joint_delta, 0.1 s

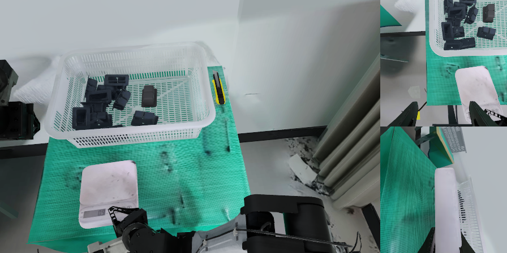R joints 83 121 58 45 34 -62, 153 198 102, 65 72 -26, 39 -2 92, 23. L joints 12 78 99 -84 6 11, 277 353 318, 46 0 -89, 0 -100 0, 65. Camera -86 29 815, 56 -4 -83, -7 -100 0

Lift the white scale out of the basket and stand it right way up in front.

R496541511521586459483 L500500500500500500501
